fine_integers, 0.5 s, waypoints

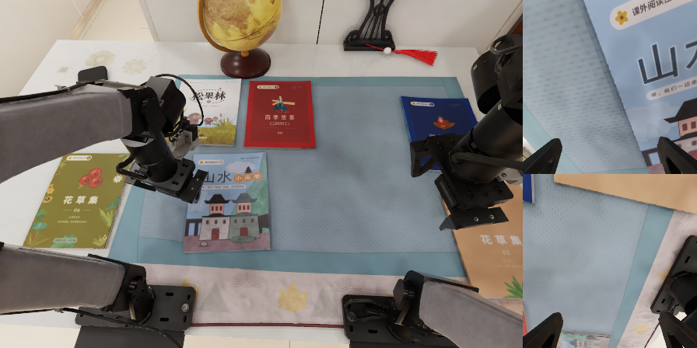R 164 -255 141, 0 1 -100, -98 -21 0, 92. L 212 198 36, 1 2 -100, -27 -96 -2, 92. Camera -45 -5 545, 51 5 -86, 5 -100 -2
16361,-25520,14147,-24398,19682,38,9182,21201,19760,3611,-30932,4256,-65,9159

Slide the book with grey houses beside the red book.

16319,-25531,14136,-24397,19704,76,9200,23215,19917,4672,-24971,18742,-289,9200
